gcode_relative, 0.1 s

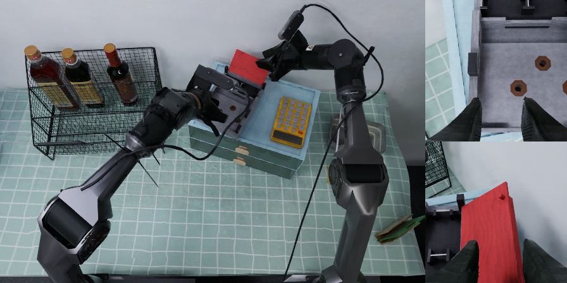R 557 -144 271, 45 66 -60, 84 -54 4, 29. L 421 6 261, 53 -28 -80, -49 -87 -2, 25. Camera -1 1 937, 43 -1 -90, 0 -100 1

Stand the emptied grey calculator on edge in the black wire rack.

T1 G91 G1 X0.0 Y0.0 Z0.0 A0.0 B0.0 C0.0 S30.3
T2 G91 G1 X7.2 Y0.4 Z-0.7 A0.0 B0.0 C0.0 S26.0
